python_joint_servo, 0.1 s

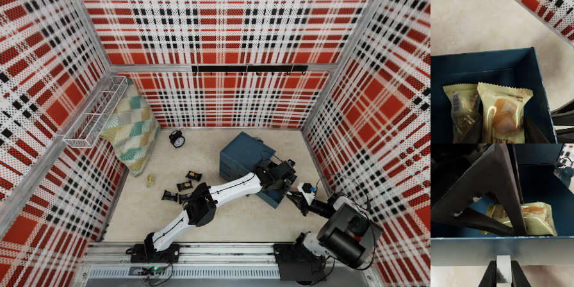R joints -45 77 32 -57 -67 -102, 218 -301 112, 61 70 -37, 75 -66 -1, 13. L joints -66 140 133 -43 -4 -17, 266 -265 133, 33 -56 -76, -76 -63 14, 39. Camera -120 49 895, 64 0 -77, 0 -100 0
right.servo_j([-0.777, 1.341, 0.559, -0.989, -1.176, -1.772])
right.gripper.move(0.013)
left.servo_j([-1.155, 2.448, 2.323, -0.753, -0.073, -0.301])
left.gripper.move(0.039)

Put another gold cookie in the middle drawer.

right.gripper.move(0.000)
left.servo_j([-1.143, 2.496, 2.331, -0.701, -0.105, -0.303])
left.gripper.move(0.057)
